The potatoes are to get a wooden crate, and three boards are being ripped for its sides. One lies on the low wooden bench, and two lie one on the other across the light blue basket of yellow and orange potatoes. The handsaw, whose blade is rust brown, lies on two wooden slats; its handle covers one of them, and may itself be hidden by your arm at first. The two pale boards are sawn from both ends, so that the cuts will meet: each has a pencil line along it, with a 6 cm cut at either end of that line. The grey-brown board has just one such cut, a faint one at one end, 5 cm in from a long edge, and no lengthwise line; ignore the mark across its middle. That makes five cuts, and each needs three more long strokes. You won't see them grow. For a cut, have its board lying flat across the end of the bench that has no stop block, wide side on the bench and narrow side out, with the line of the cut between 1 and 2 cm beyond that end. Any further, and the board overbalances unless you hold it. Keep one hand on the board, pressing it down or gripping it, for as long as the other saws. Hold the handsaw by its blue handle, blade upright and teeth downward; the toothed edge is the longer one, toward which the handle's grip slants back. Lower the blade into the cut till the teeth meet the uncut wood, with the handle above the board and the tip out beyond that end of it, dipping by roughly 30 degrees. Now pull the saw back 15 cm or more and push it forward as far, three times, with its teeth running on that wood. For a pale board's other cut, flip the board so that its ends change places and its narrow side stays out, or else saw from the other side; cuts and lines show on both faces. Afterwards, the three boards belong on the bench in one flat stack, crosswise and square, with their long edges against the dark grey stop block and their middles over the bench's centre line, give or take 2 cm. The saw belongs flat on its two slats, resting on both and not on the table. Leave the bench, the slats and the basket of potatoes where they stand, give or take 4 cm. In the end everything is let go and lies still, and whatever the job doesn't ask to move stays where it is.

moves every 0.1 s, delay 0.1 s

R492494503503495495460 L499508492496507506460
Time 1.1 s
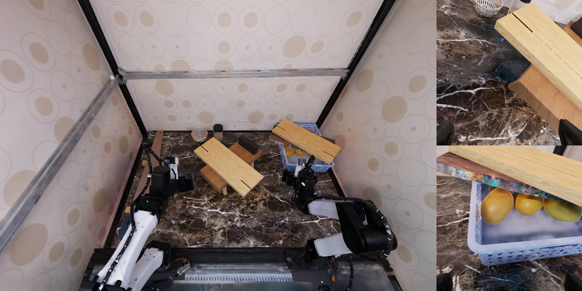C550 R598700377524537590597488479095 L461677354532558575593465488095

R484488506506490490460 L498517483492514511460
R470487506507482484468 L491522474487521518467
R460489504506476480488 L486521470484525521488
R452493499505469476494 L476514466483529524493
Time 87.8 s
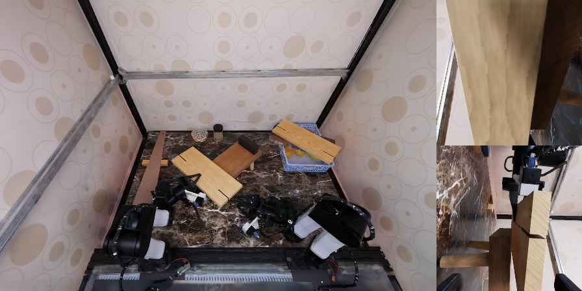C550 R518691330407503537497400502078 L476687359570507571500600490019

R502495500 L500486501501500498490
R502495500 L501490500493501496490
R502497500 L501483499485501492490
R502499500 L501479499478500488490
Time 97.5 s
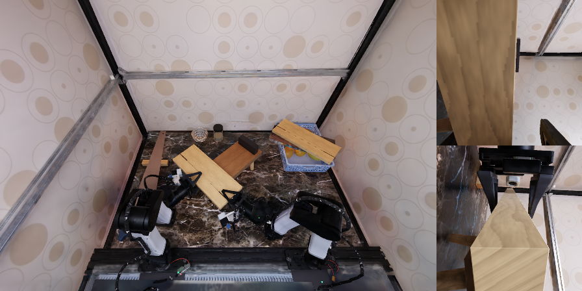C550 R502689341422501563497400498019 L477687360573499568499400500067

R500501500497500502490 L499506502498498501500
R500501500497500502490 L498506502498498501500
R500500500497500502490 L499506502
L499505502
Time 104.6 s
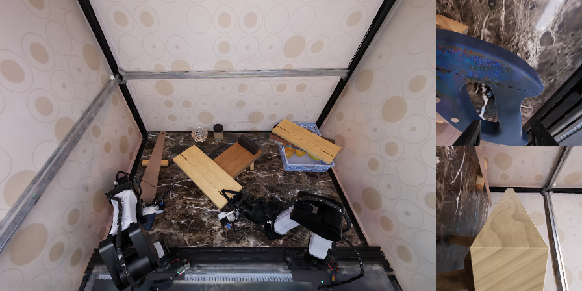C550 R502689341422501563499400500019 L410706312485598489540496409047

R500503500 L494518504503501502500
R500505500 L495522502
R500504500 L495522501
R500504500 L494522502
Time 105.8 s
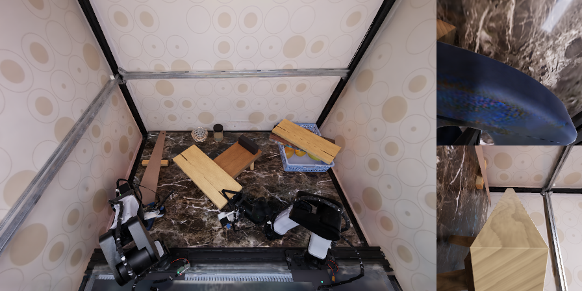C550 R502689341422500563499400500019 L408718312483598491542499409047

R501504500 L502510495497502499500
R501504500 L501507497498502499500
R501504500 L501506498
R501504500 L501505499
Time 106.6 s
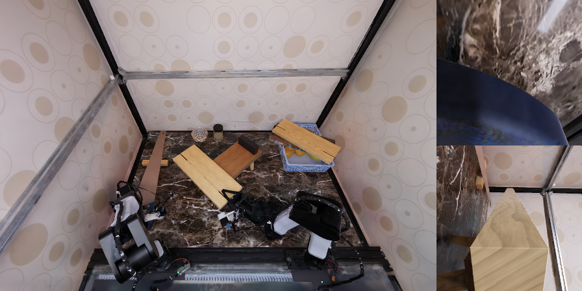C550 R502689341422500563499400500019 L409720310484598489541497409028

R501504500 L500502500499501500472
R501504500 L500502500499501500472
R501504500 L500502500
R501504500 L500502500
R501504500 L500502500
R501504500 L500502500
R501504500 L500502500
R501504500 L500502500
R501504500 L500502500
R501504500 L500502500
R501504500 L500502500
R501504500 L500502500
R501504500 L500502500
R501504500 L500502500
R501504500 L500502500
R501504500 L505493492494500497490
R501504500 L511484484488500493490
R501504500 L514470486486500489490
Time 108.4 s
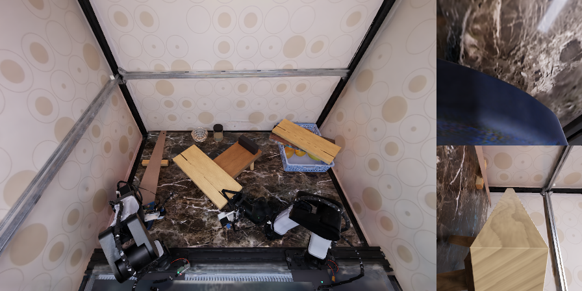C550 R502689341422500563499400500019 L409719310486598489541496409028

R501504500 L517458487485501486490
R501504500 L522455491488498479490
R501504500 L527457495491494474490
R501504500 L534462499495491471490
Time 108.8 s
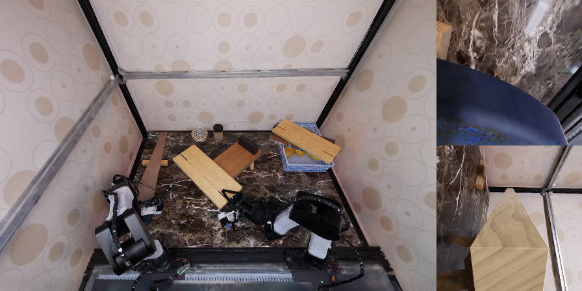C550 R502689341422500563499400500019 L411708312499598480541482410028

R501504500 L539466501497489470490
R501504500 L545471503499486472490
R501504500 L550473507500484472490
R501504500 L554475509501484473490
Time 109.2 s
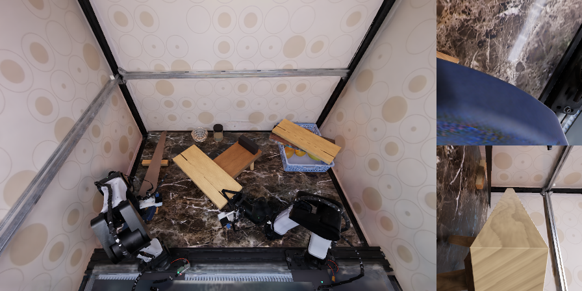C550 R502689341422500563499400500019 L420702314526595480543471415028

R501504500 L555475512502483473490
R501504500 L556474514503484473490
R501504500 L555473516505484471490
R501504500 L552473517508486470490
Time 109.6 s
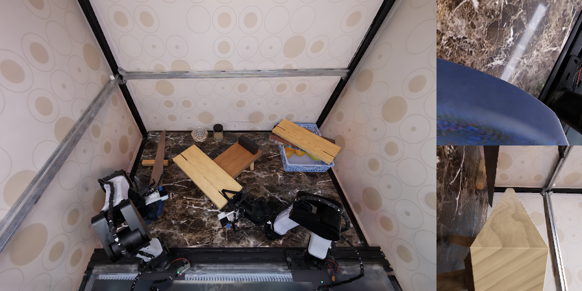C550 R502689341422500563499400500019 L433699317547587486546462419028

R501504500 L548473519511487469490
R501504500 L543473521513487468490
R501504500 L538472523516487468490
R501504500 L535469527516483469490
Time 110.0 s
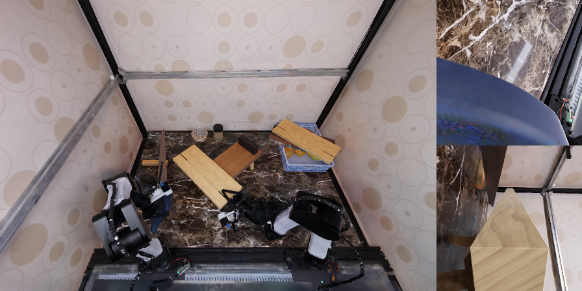C550 R502689341422500563499400500019 L444696320568573497545455423028

R501504500 L533466530517480469490
R501504500 L533453529518478474490
R501504500 L534441527519476479490
R501504500 L536433519518479484490
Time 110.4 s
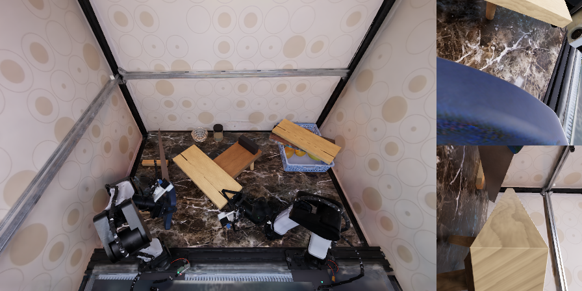C550 R502689341422500563499400500019 L455688324581556518550451429028

R501504500 L537431513520484487490
R501504500 L534438509517489488490
R501504500 L530445505514491489490
R501504500 L527451503512494490490
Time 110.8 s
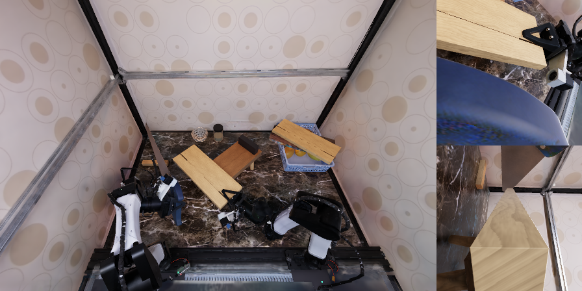C550 R502689341422500563499400500019 L464676323580552530556453432028

R501504500 L524453503512496492490
R501504500 L516461507514498493490
R501504500 L509467511515499495490
R501504500 L504472514517500496490
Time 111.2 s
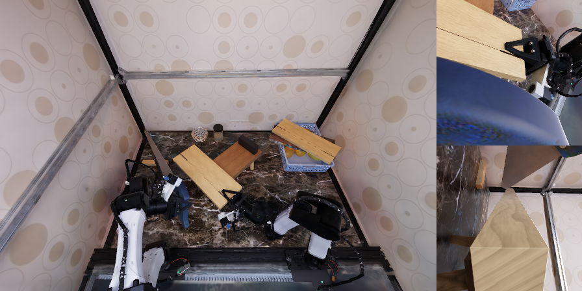C550 R502689341422500563499400500019 L470670320581550532557447438028

R501504500 L502474514519501498490
R501504500 L502474513521503499490
R501504500 L502474512522504499490
R501504500 L502475512521504500490
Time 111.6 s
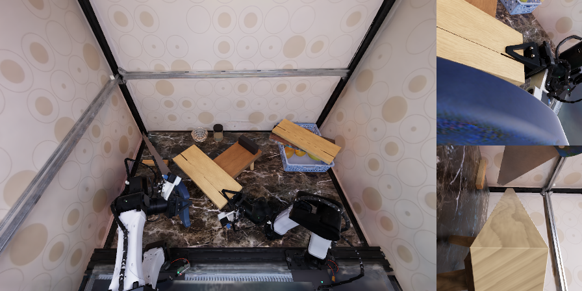C550 R502689341422500563499400500019 L470669321581548534557446439028

R501504500 L501479511518503500490
R501504500 L500484509515503501490
R501504500 L499490507511502502490
R501504500 L499496504506501501490
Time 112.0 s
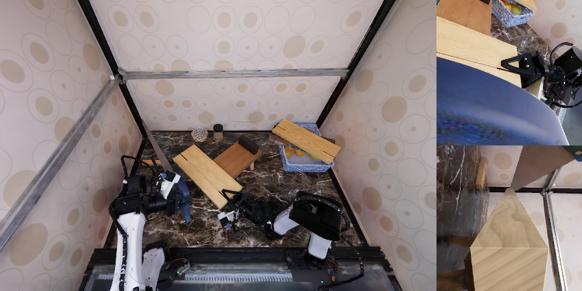C550 R502689341422500563499400500019 L470664323582542538555455430028

R501504500 L499500502
R501504500
R501504500
R501504500 L500502500
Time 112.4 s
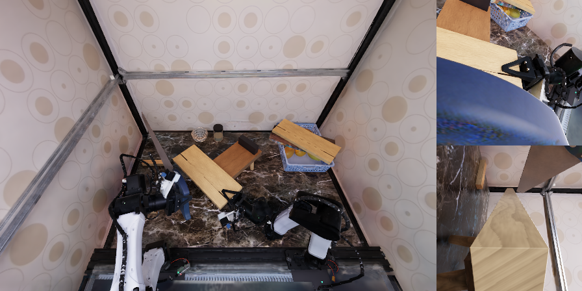C550 R502689341422500563499400500019 L470663324582542539555458428028

R501504500 L500502500
R501504500
R501504500
R501504500
R501504500
R501504500
R501504500 L506494497498498501490
R501504500 L511486495498497501490
R501504500 L515478495499495501490
R501504500 L514472498501493501490
R501504500 L512466505501489500490
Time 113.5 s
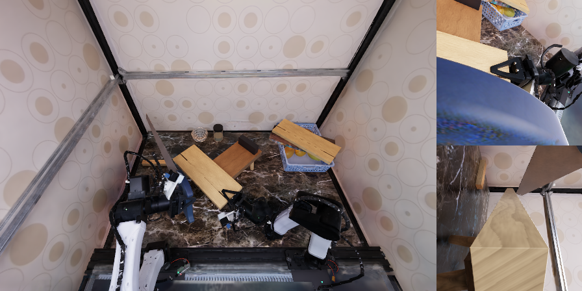C550 R502689341422500563499400500019 L476659320584541536553455428028

R501504500 L510463510501486499490
R501504500 L511457514501483496490
R501504500 L511453516501481493490
R501504500 L513448518500480489490
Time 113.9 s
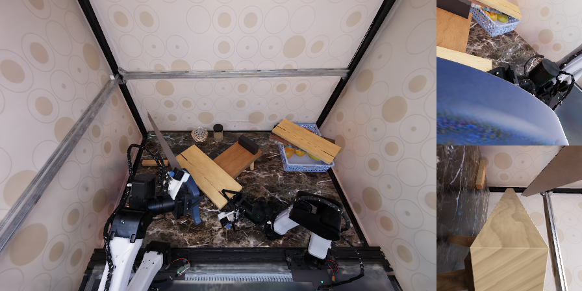C550 R502689341422500563499400500019 L483649317584539537553452430028

R501504500 L515443518500480487490
R501504500 L519440518500480486490
R501504500 L522438520501480485490
R501504500 L526438522500479485490
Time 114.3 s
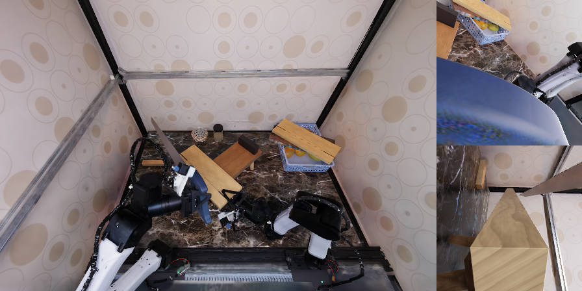C550 R502689341422500563499400500019 L492635313587533537549443434028

R501504500 L528439524500477484490
R501504500 L529437525499474484490
R501504500 L528434526500472482490
R501504500 L530431523499471481490
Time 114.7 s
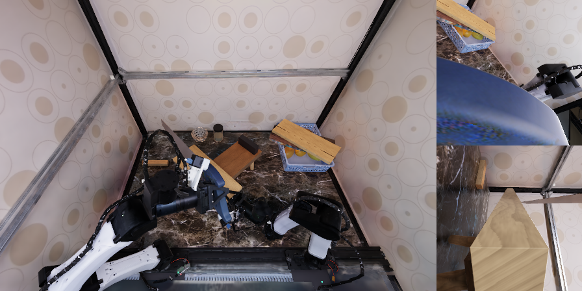C550 R502689341422500563499400500019 L507621311588527538546435439028

R501504500 L532430519498472480490
R501504500 L533437514497474482490
R501504500 L532446510497476484490
R501504500 L520461511497479487490
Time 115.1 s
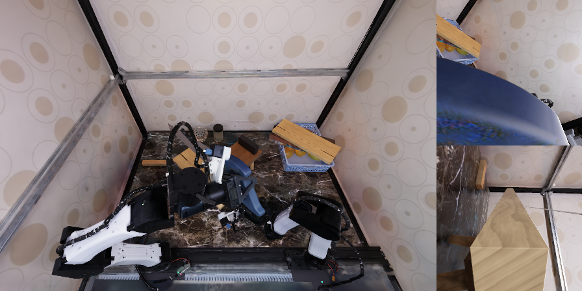C550 R502689341422500563499400500019 L524603309587516546542428445028

R501504500 L510474513498481491490
R501504500 L502485515498483494490
R501504500 L500489515499484496490
R501504500 L499491513499486497490
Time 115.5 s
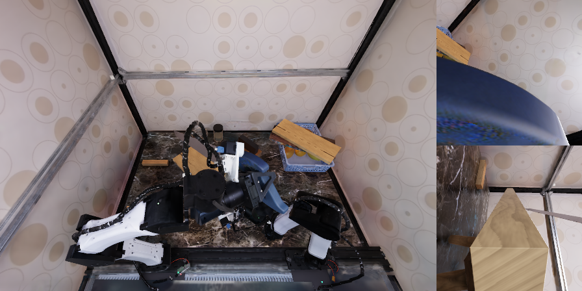C550 R502689341422500563499400500019 L530597308585511552540423450028

R501504500 L500493509499489498490
R501504500 L500495508499490498490
R501504500 L499496508500490499490
R501504500 L500497508500491499490
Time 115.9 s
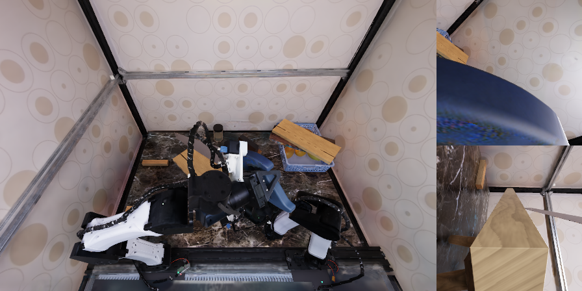C550 R502689341422500563499400500019 L532595307585510552539422451028

R501504500 L500498508500491500490
R501504500 L497499510500491500490
R501504500 L495499510500491500490
R501504500 L494500511500491500490
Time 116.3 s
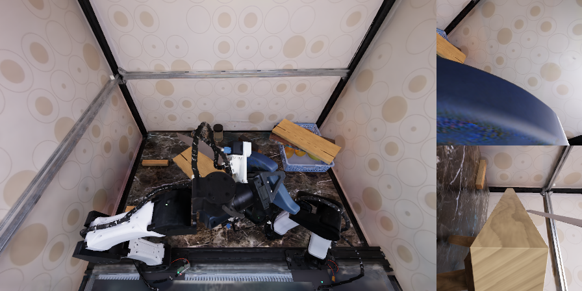C550 R502689341422500563499400500019 L534594306585509551539422450028

R501504500 L493500511500490500490
R501504500 L493500511500490500490
R501504500 L493500511500491500490
R501504500 L494500511500491500490
R501504500 L495500510500493501490
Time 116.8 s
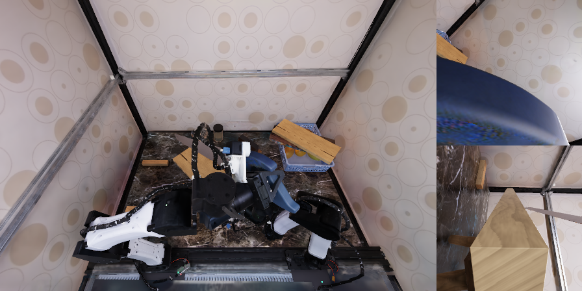C550 R502689341422500563499400500019 L533594307583509554540422452028

R501504500 L496501507500495501490
R501504500 L498502504500497501490
R501504500 L499504502
R501504500 L500504501
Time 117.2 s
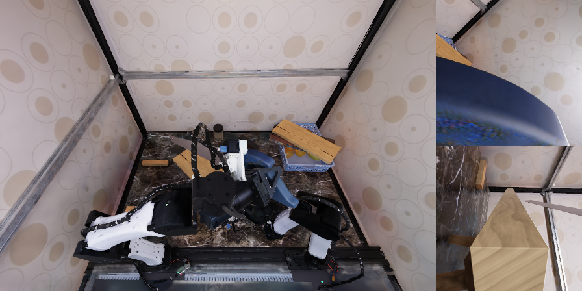C550 R502689341422500563499400500019 L532593309581508559542422454028

R501504500 L501504500
R501504500 L501504499
R501504500 L501504499
R501504500 L501504499
R501504500 L501504499
R501504500 L501504499
R501504500 L501503499
R501504500 L501503499
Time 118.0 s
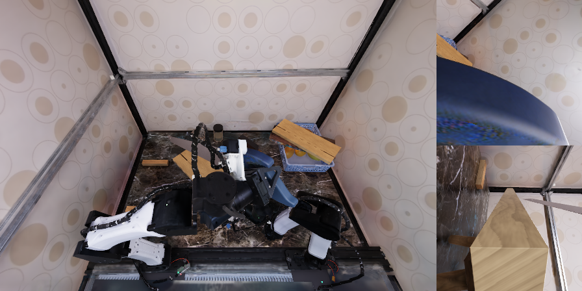C550 R502689341422500563499400500019 L532594309580509559542422454028

R501504500 L501502499
R501504500
R501504500
R501504500 L499503501499501499490
R501504500 L498505502
